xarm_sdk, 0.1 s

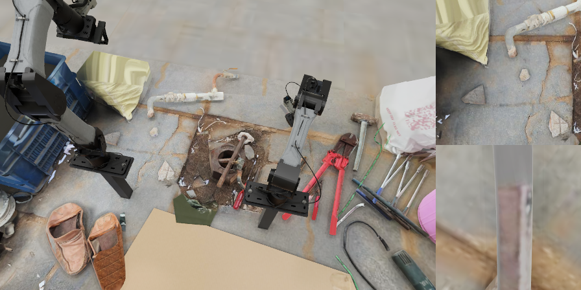R 504 -384 75, 27 2 -96, 58 -80 15, 18. L 280 355 617, 46 1 -89, -1 -100 -2, 92. Camera -349 -194 1192, 50 11 -86, 22 -98 0
right.set_servo_cartesian([504.0, -384.0, 74.8, 171.2, -13.3, 38.0])
right.set_gripper_position(164)
left.set_servo_cartesian([279.9, 355.1, 616.9, -179.0, -27.2, -1.1])
left.set_gripper_position(850)

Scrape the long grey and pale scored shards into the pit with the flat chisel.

right.set_servo_cartesian([514.1, -419.9, 73.5, 174.7, -15.9, 23.1])
right.set_gripper_position(0)
left.set_servo_cartesian([280.1, 355.1, 617.1, -179.0, -27.3, -1.1])
